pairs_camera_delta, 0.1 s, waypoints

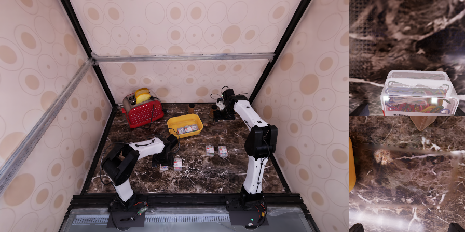R 303 22 952, -8 41 91, 98 -12 13, 79. L -69 301 877, -4 69 72, 100 2 3, 81. Camera 880, -1 -65 -76

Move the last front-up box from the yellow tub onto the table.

R: position x=+0 y=-1 z=-1 rotation rx=+0.5 ry=+0.8 rz=+0.0 grip=+2 | L: position x=+9 y=-50 z=-42 rotation rx=+1.2 ry=+1.1 rz=-1.5 grip=+1
